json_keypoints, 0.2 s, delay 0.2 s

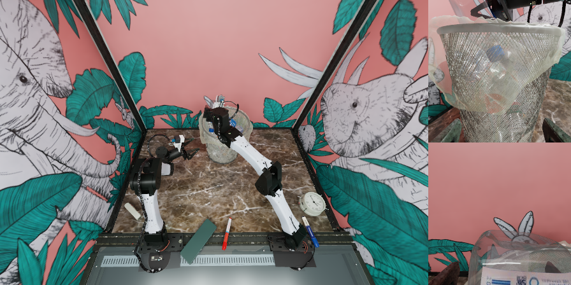R 589 55 343, 99 14 -7, 12 -97 -23, 82. L 456 166 189, 43 -89 13, -90 -43 2, 78. Camera -101 61 890, 63 -1 -78, -1 -100 0
{"right": {"points": [471.0, 38.1, 352.2, 583.1, 104.6, 354.9, 595.7, 6.3, 331.6]}, "left": {"points": [404.2, 273.8, 173.5, 411.2, 145.4, 190.6, 500.0, 187.6, 188.4]}}

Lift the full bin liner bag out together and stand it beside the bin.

{"right": {"points": [422.5, -3.9, 390.6, 525.8, 75.5, 384.9, 549.5, -22.6, 367.3]}, "left": {"points": [404.2, 273.7, 173.6, 410.9, 145.2, 190.5, 500.3, 187.7, 188.5]}}
